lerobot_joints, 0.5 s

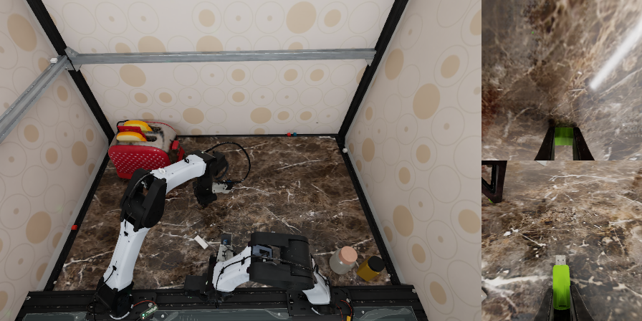R joints 85 116 55 -34 58 93, 167 -21 13, 84 -10 -53, -11 -99 1, 17. L joints -34 134 107 -71 -4 31, 354 81 15, -6 13 -99, -91 -42 0, 17. Camera -147 -57 867, 65 -1 -76, -2 -100 0
{"right_j1.pos": 85.3, "right_j2.pos": 115.5, "right_j3.pos": 55.2, "right_j4.pos": -33.6, "right_j5.pos": 58.1, "right_j6.pos": 93.4, "right_grip.pos": 18, "left_j1.pos": -33.7, "left_j2.pos": 133.7, "left_j3.pos": 107.2, "left_j4.pos": -70.7, "left_j5.pos": -4.2, "left_j6.pos": 31.2, "left_grip.pos": 18}

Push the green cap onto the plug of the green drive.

{"right_j1.pos": 84.9, "right_j2.pos": 104.9, "right_j3.pos": 50.7, "right_j4.pos": -30.6, "right_j5.pos": 57.4, "right_j6.pos": 82.9, "right_grip.pos": 11, "left_j1.pos": -34.7, "left_j2.pos": 131.7, "left_j3.pos": 112.3, "left_j4.pos": -78.6, "left_j5.pos": -2.8, "left_j6.pos": 20.0, "left_grip.pos": 10}
